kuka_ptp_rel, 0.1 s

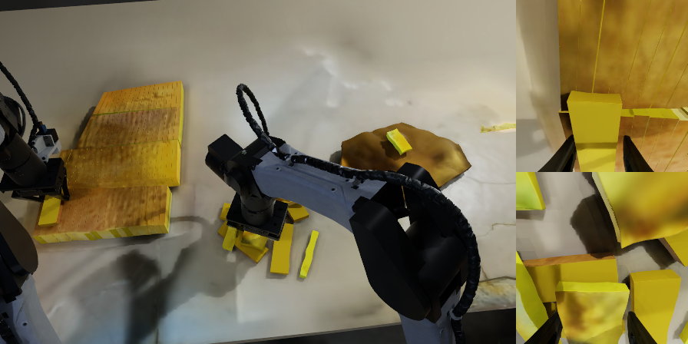R joints 37 120 89 -59 0 62, 314 -12 26, 0 0 -100, -42 -91 1, 60. L joints 19 133 117 -75 0 21, 425 395 52, -2 -1 -100, -4 -100 1, 45. Camera 23 22 707, 53 -6 -84, -12 -99 0

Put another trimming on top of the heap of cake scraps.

R: PTP_REL {A1 0.05, A2 -0.05, A3 -0.06, A4 0.01, A5 0.00, A6 0.05}
L: PTP_REL {A1 0.02, A2 0.03, A3 0.07, A4 -0.05, A5 0.00, A6 0.02}
L: GRIP(44.9)
